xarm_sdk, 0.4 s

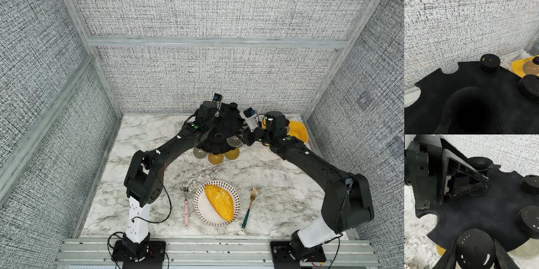R 432 -95 239, 62 66 -43, 72 -70 -3, 41. L 518 -11 252, 83 -40 -39, -43 -90 1, 38. Camera -126 66 888, 63 0 -77, 0 -100 0
right.set_servo_cartesian([432.1, -94.8, 238.9, -175.7, -64.1, 42.0])
right.set_gripper_position(373)
left.set_servo_cartesian([518.3, -10.7, 251.6, 178.3, -66.9, -24.1])
left.set_gripper_position(342)

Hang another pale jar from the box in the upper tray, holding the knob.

right.set_servo_cartesian([436.4, -92.3, 239.0, -175.9, -64.1, 42.2])
right.set_gripper_position(319)
left.set_servo_cartesian([518.7, -11.7, 247.7, 177.7, -66.4, -23.5])
left.set_gripper_position(291)
